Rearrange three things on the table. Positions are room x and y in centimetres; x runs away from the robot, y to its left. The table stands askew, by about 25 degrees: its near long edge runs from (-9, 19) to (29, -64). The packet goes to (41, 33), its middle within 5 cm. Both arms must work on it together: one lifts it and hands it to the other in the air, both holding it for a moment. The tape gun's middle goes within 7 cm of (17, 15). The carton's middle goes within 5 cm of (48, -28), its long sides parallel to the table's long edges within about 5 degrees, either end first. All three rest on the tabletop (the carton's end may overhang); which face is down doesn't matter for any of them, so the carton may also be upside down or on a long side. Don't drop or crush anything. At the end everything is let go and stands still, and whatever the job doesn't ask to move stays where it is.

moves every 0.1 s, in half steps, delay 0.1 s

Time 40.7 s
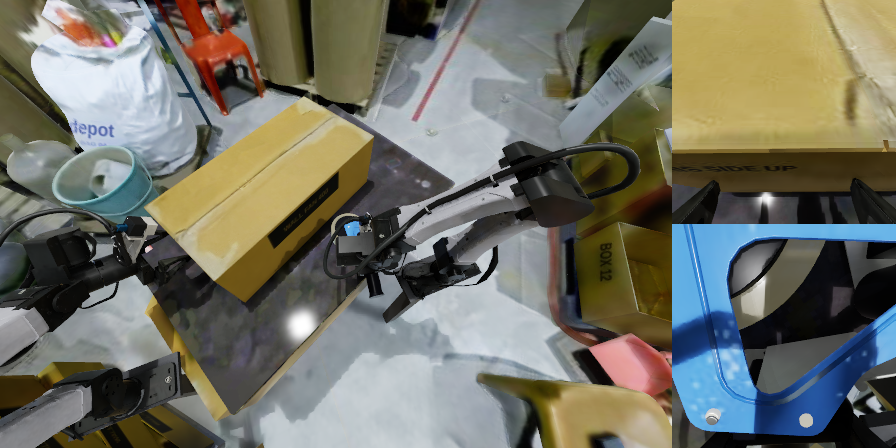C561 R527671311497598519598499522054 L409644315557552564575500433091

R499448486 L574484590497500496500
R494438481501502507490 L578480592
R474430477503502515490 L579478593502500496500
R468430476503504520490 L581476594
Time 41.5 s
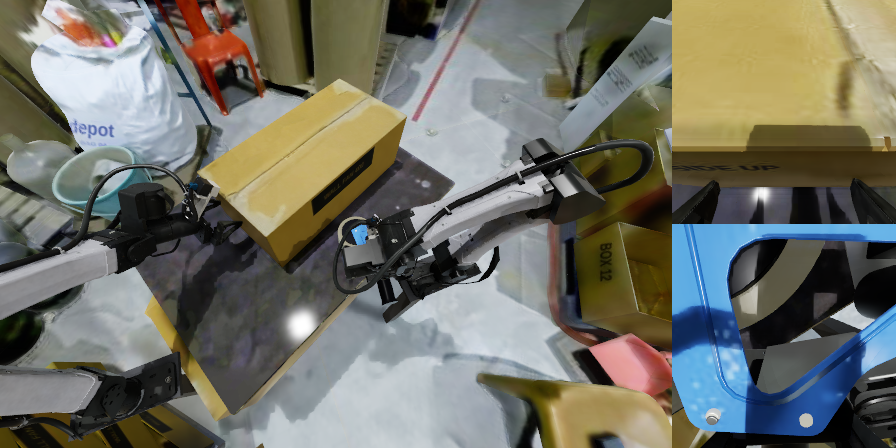C561 R533663303503598518597493525054 L435646339558555560572498431091

R473460490502508517490 L581474585506500497500
R471464498503506515490 L569474574506500497500
R473466499503504515490 L559474564506500497500
R473466499503502515490 L544478549505498498500
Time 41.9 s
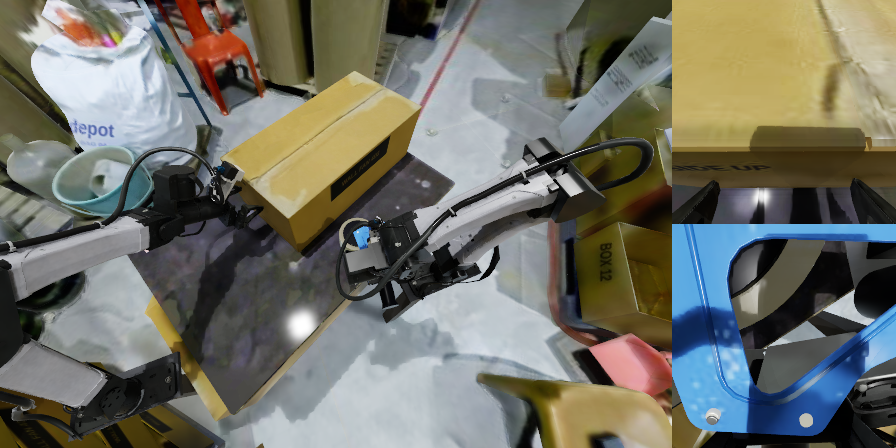C561 R533662302502599517597494522054 L445645349559555559572498430091

R475468500504502514490 L535478540505498498500
R477472501504502514490 L525478529506500497500
R485484506505502507490 L518480526506500497500
R494492506505502503490 L515482522505500498500
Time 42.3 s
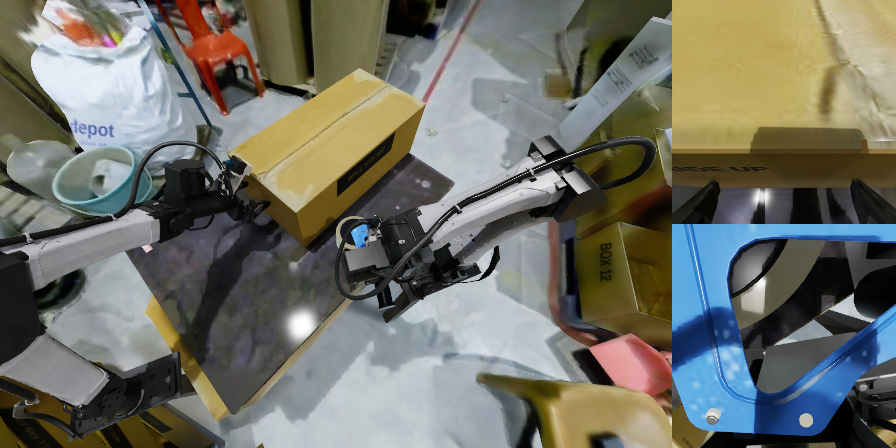C561 R530658302496598517598500521054 L448645351559555559572498431091

R497496505 L515482522505500498500
L515482522506500497500
L514482521505500498500
L511484517
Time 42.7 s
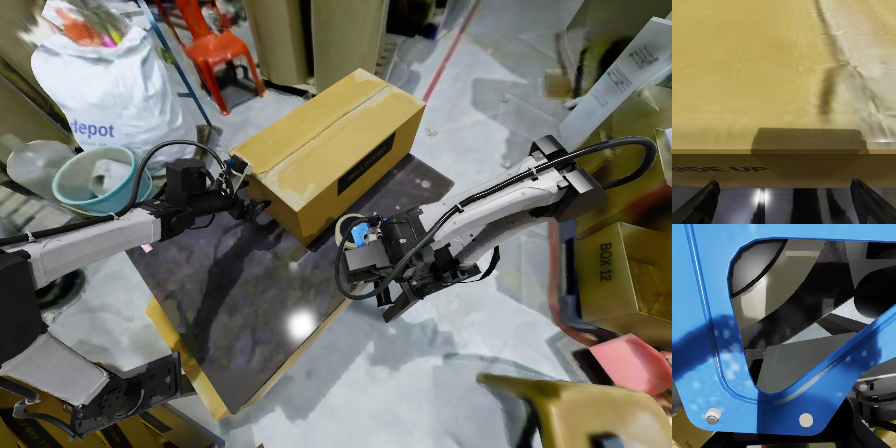C561 R529658302496598519598500521054 L448645352559555560572498431091

L510484515
L508486511
L503488506
L502490505
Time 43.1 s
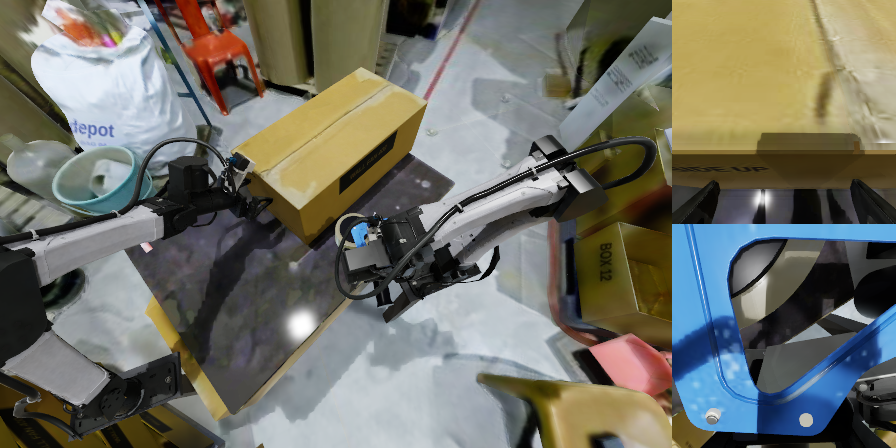C561 R529658302496598519598500521054 L450644353559554560572499431091

L502490505
L500490504
L501492503
L499494502
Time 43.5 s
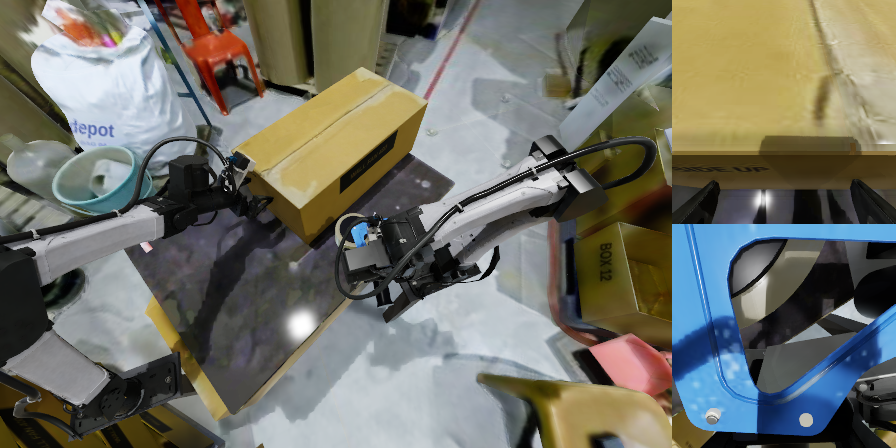C561 R529658302496598519598500521054 L450644354559554560572499431091

L499496502
L500496500
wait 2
R492502493500496500490 L495496497
R484504484500492500490 L490496493
R457510465499480502490 L473494479500498500500
R436514450499468502490 L456492467
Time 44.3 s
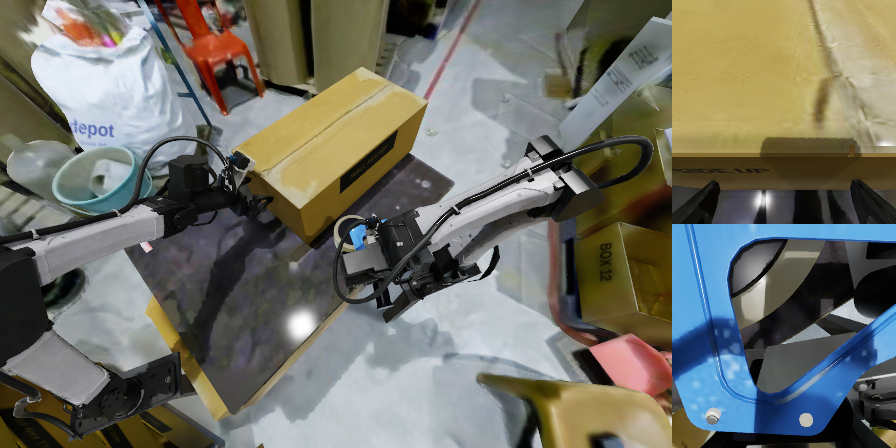C561 R528658300497598519597498524054 L450644354559554560572499431091

R421516437499458502490 L410484444492488502500
R419516431500450500490 L367484426481480506500
R415516431500444500490 L333490423470468509500
R405514432500440500490 L329492425466462509500
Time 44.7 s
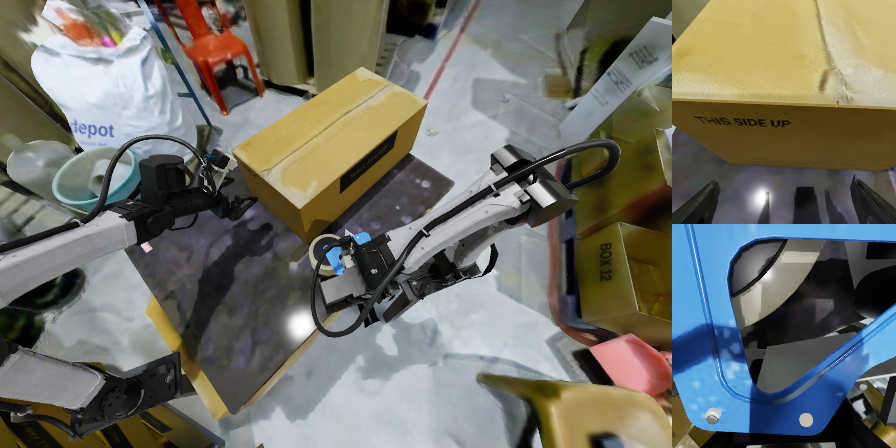C561 R513662289492598517589499546054 L435635346553557563578497437091

R391508450500442500490 L335492422464456508500
R380504465500444500490 L337494419463450510500
R371500482499448502490 L335490418465444510500
R363496496497454501490 L336482420467442510500
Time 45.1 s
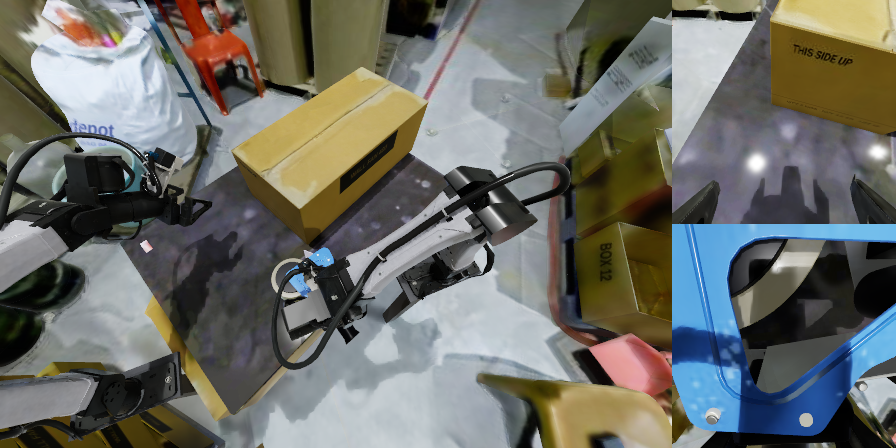C561 R494663281488598515573498568054 L410630333535571561591490459091

R359496508497458501490 L335468427474438511500
R361494509496460500490 L336462429477436513500
R366496507496458500490 L339464424479434514500
R368496504496458500490 L341466416479432514500
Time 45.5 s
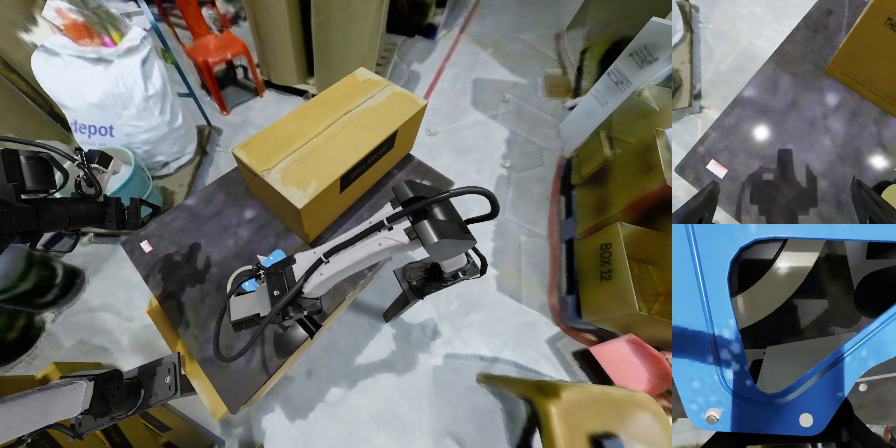C561 R470664282486598513560498580054 L385621322512580559599492491091

R374500498495458502490 L358472405480436512500
R379504493493456501490 L374474397481440510500
R398518490493460501490 L407486399480450507500
R414530490492462502490 L429494405481458506500
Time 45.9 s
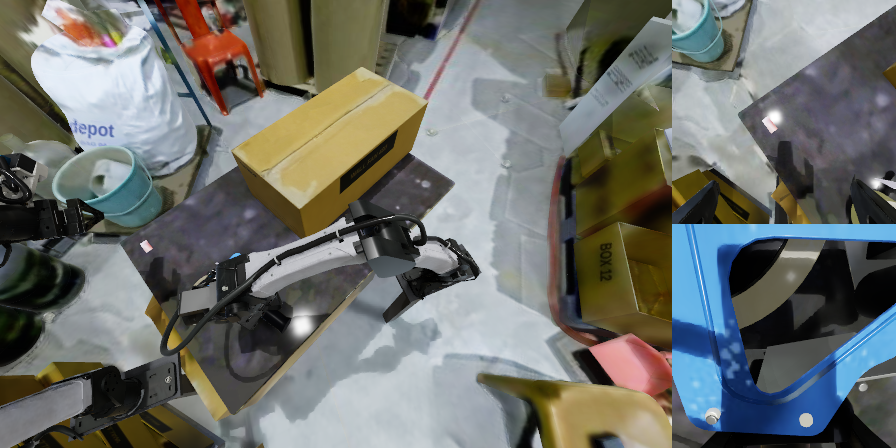C561 R449666282485598511543497590054 L366613308491584553598497522091

R447530492492472502490 L455504423485470503500
R469524495490480501490 L467510439487478502500
R482508495489488503490 L480516457488486501500
R486508497489494503490 L486520467489490499500
